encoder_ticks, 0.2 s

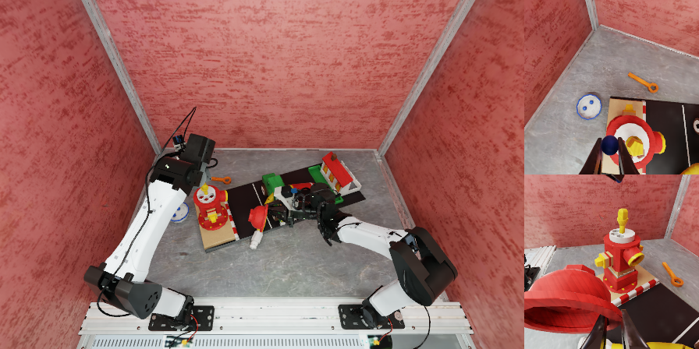R joints 33 90 46 30 -46 -10, 290 29 200, 18 97 -18, 98 -18 0, 13. L joints -19 83 97 -70 -32 -35, 347 277 311, 62 34 -70, 45 -89 -3, 15. Camera -119 58 886, 63 -1 -78, -1 -100 1
2425,3074,2572,2387,1528,1935,13,1832,2998,3157,1255,1683,1645,15

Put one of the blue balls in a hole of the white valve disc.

2425,3074,2572,2387,1528,1935,0,1748,3013,3202,1200,1611,1534,9
